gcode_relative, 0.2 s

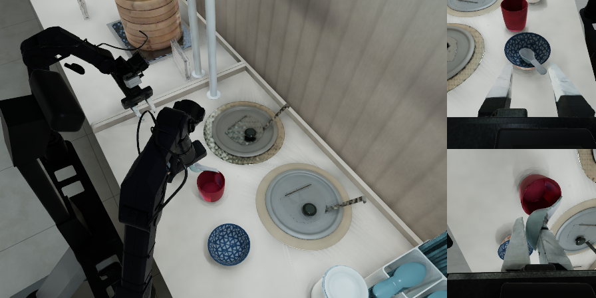R 302 -138 180, 16 5 -99, 99 -6 16, 11. L 306 134 153, 3 -94 -35, -100 -3 0, 42. Camera 113 -559 920, 33 47 -82, 81 -59 -1

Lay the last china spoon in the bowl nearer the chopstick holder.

T1 G91 G1 X2.5 Y9.2 Z-2.1 A3.1 B-3.8 C6.8 S0.0
T2 G91 G1 X12.1 Y2.1 Z11.4 A-4.6 B-0.8 C-4.3 S42.3
